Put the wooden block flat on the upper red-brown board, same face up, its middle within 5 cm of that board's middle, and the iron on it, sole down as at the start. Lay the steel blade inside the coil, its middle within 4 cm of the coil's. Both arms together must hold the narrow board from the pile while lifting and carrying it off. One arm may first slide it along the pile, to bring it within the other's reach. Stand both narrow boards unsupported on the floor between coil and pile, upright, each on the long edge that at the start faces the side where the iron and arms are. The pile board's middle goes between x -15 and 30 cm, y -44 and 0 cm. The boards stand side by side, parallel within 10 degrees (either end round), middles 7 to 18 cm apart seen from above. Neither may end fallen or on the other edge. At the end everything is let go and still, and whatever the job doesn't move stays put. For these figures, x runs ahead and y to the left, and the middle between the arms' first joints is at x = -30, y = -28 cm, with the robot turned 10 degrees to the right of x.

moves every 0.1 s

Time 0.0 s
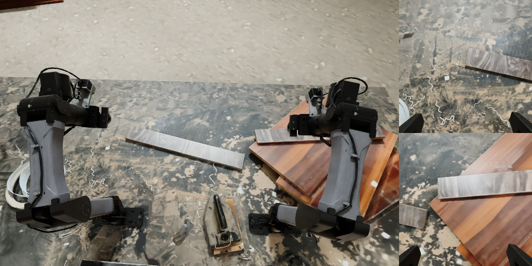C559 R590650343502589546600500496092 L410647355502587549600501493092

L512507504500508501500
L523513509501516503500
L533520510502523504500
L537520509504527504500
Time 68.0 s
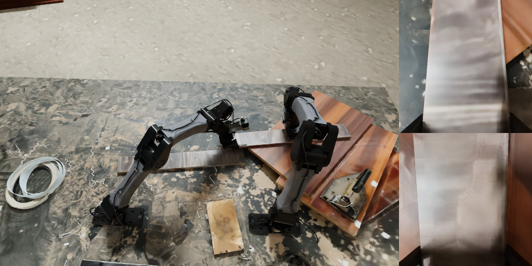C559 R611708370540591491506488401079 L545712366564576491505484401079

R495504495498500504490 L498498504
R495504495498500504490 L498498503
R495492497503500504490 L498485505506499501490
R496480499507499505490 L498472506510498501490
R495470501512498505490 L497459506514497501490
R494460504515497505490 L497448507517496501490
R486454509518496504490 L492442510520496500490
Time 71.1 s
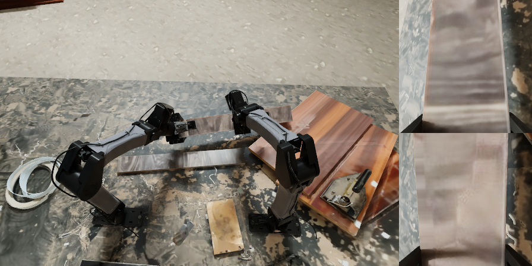C559 R548698385523582552514550415079 L482696373550573547514547413079

R467466528526501506490 L481465518526502500490
R463465530528501507490 L478463518527502501490
R459464532530500507490 L474464519529501501490
R464466530527500507490 L479465517526502501490
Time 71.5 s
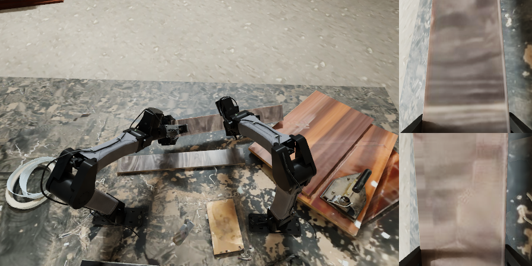C559 R538699386520576562513561422079 L473697374547568556513557419079

R460467531527500508490 L476465517527502501490
R457466532529500508490 L473465518528502502490
R464465530526500507490 L480465516526502501490
R460466529527501509490 L477465515526502502490
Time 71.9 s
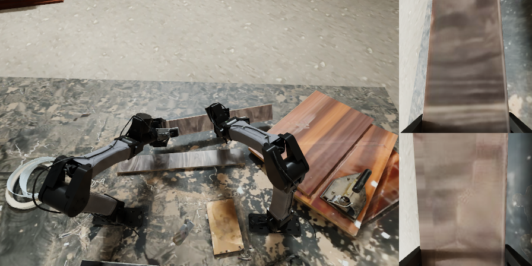C559 R528701388516569570512569429079 L463698374544563564513566426079

R458464529529501509490 L474464516528503502490
R464463527527501508490 L480463515526503501490
R464465526527502509490 L480464515527503503490
R466464526528502509490 L481465516528503503490
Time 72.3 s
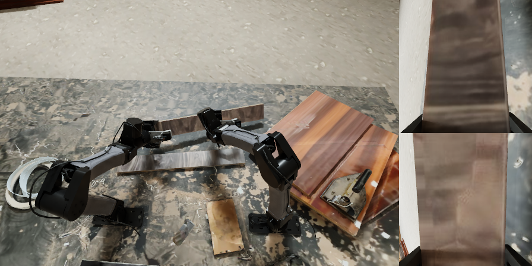C559 R519703390512562578511577437079 L454700375540557572511574434079

R465467524529502509490 L479467515529504503490
R466471522529502510490 L480468514530504504490
R474473521529503510490 L487468514530505505490
R481475520528503509490 L492469514529506505490
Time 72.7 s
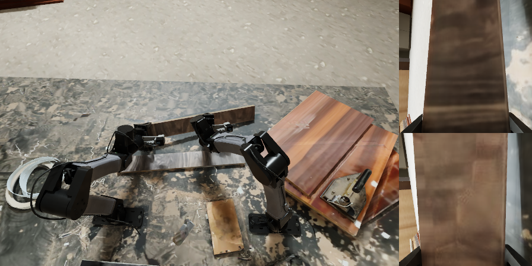C559 R510707391509551586507586449079 L445703375537549579507583445079

R487480518527503508490 L498475514528506505490
R490487516525503508490 L500482511526507505490
R493490513520502507490 L502489507522506503490
R495493511516502506490 L503494504517506503490
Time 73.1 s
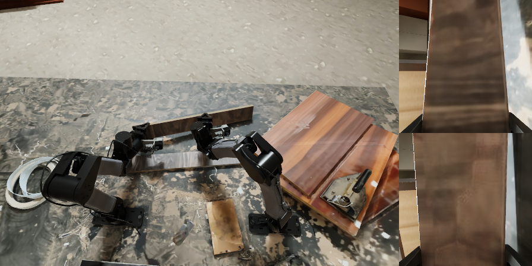C559 R508708392509537592504592462079 L443705376537537585505591458079

R496492510512501505490 L505496502509505502506
R495490510510501505490 L505497502503505501500
R495490510508500505490 L505498501497505501514
R495490510507500504490 L505501501493505499514
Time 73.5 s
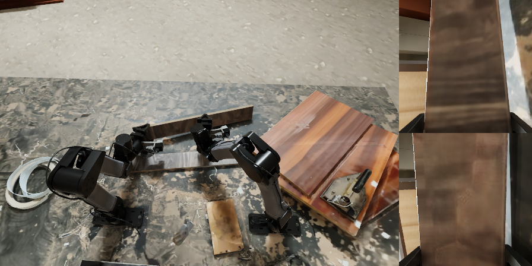C559 R508710392509535593506593464079 L443708375537538585503591458087

R495488510507501504490 L504497503487505497509
R494481511508501507490 L503484509486504495500
R494480511509501507490 L504474503489503495500
R495481511508501506490 L506466495493503495500
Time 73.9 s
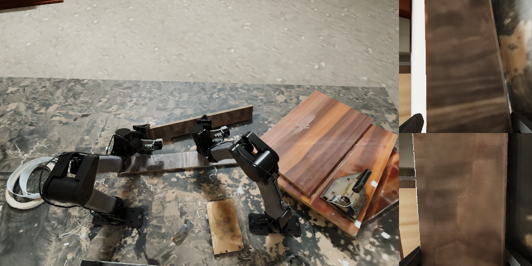C559 R508711392509535593508593464079 L443709374538551577503583444092

R495483511507501504490 L510464485496503494500
R495484510507501504490 L513464482497503494500
R494483511508501505490 L517476484490502493500
R494486511508501504490 L519487487482502493500
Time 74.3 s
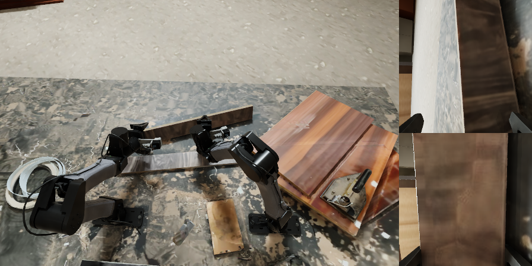C559 R508712391509536593509593463079 L445699370540550577506582443092

R495489511508501503490 L519491495476501491500
R495493510508501502490 L517490500473500490500
R496497510507501502490 L518492500471501490500
R497501509506501502490 L520497497468502489500
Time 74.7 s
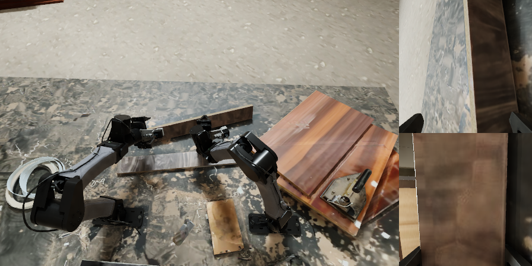C559 R508711392510534593509593465079 L447694373542559569512572431092

R497502508505500501490 L520500494466502489500
R496502507505500501490 L520500493466502488500
R496502506504500501490 L519500494466502488500
R497502506503499501490 L518500493466502487500
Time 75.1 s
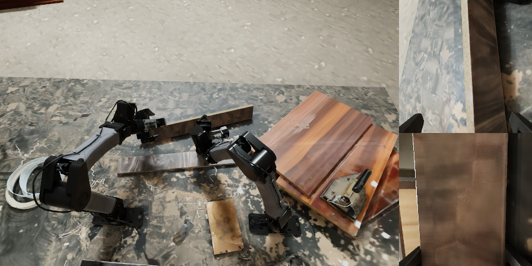C559 R508711392511532594509594467079 L452694377547573550517548414092

R497502506 L517501493465501487500
R497502506 L515500493465501487500
R496502506 L514501493465500487500
R497502506 L514501492465500486500
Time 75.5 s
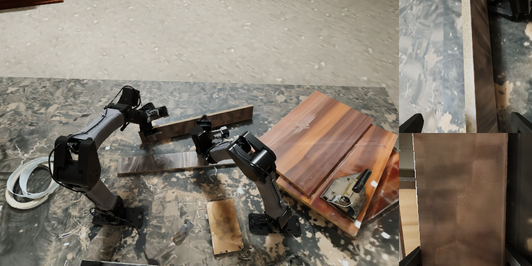C559 R508711392511532594509594467079 L456695382552580530521522405092

R497502505 L513500491465500486494
R496502505 L513499492465500486494
R496502505 L513498493466500486495
R496502505 L513499493467500487500
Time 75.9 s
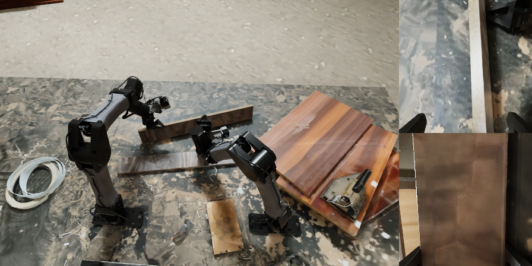C559 R508711392511532594509594467079 L458697387558580511522498403086

R496502506 L512502491470499488495
R496502506 L511504490473499489495
R497502506 L509508485477499490492
R496502505 L508509485481499491495
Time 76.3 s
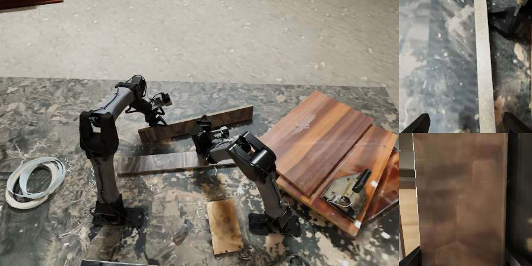C559 R508711392511532594509594467079 L460702389562579498522480404077

R496502505 L507510482485499492492
R496502505 L506508482488499493494
R496502506 L506508481489499493500
R496502505 L506505485491499493500
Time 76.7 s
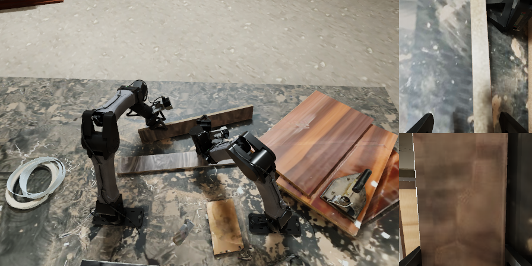C559 R508711392511531594508594468079 L460707386562578493522474406071

R496502505 L507501489493499493494
R496502504 L507499490494499493494
R496502504 L507500489494499493500
R496502504 L507500488494499493500
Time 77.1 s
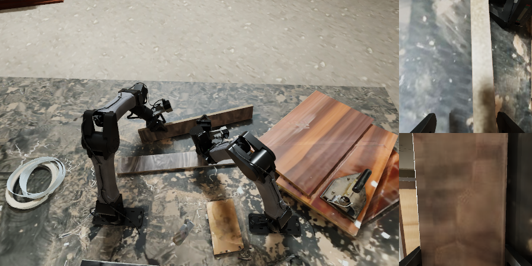C559 R508711392511531595508594468079 L460710385562578493522473406065

R496502504 L508499489495499493500
R496503504 L508496490495499493500
R497502504 L508492492495500493500
R497502504 L508490492496500494500
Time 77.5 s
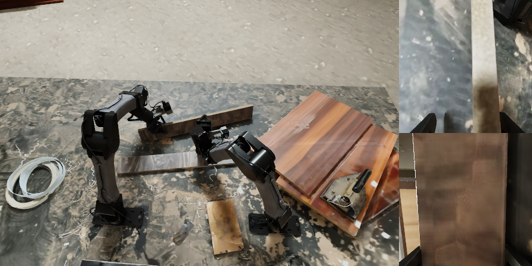C559 R508711393511530595508595469079 L460712384563577493523472407065

R497502504 L508490492496500494500
R497502504 L508490492496500494500
R497502504 L507490492496500494500
R497502504 L507490491495500494500
R497502504 L507490491495500494500
R497502504 L507490491495500494500
R497502504 L507490492496500494500
R497502504 L507490492496500494500
R497502504 L507491492496500494500
R497502504 L506491492496500495500
